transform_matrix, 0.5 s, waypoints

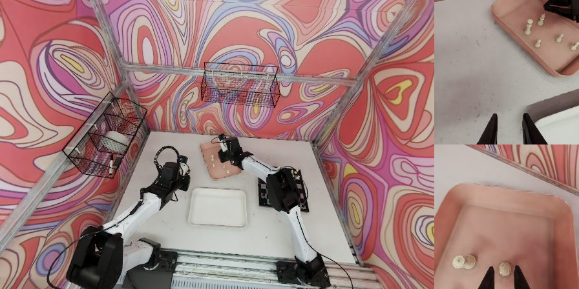R 550 53 68, 64 43 -63, 55 -83 0, 18. L 336 218 134, 73 -19 -66, -25 -97 0, 22. Camera -93 53 882, 65 3 -76, 7 -100 3
right matrix: 0.529 0.554 0.643 0.550 0.348 -0.832 0.431 0.053 0.774 -0.004 -0.633 0.068; gripper: 0.018
left matrix: 0.640 -0.248 0.728 0.336 -0.161 -0.969 -0.189 0.218 0.752 0.004 -0.659 0.134; gripper: 0.022

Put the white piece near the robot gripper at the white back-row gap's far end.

right matrix: 0.535 0.554 0.638 0.554 0.348 -0.832 0.432 0.056 0.770 -0.009 -0.638 0.030; gripper: 0.022
left matrix: 0.639 -0.249 0.728 0.336 -0.161 -0.968 -0.190 0.218 0.752 0.004 -0.659 0.134; gripper: 0.023
